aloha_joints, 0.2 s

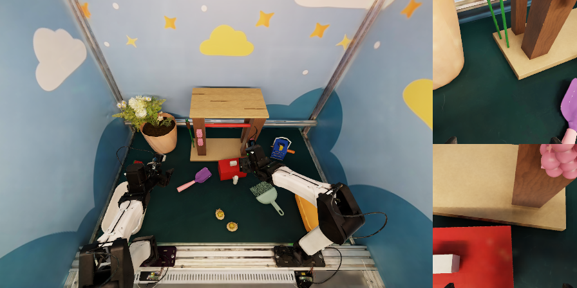R joints 32 93 60 -13 15 17, 396 -123 138, 70 10 -71, 14 -99 -1, 76. L joints 10 63 27 8 27 16, 339 278 162, 84 -34 -43, -39 -92 -5, 64. Camera -105 57 884, 64 -2 -77, 0 -100 2
[0.167, 1.100, 0.475, 0.140, 0.479, 0.286, 0.71, 0.559, 1.628, 1.047, -0.231, 0.266, 0.301, 0.84]

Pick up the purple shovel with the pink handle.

[0.209, 1.166, 0.456, 0.144, 0.678, 0.430, 0.70, 0.640, 1.752, 1.284, -0.509, 0.263, 0.390, 0.75]
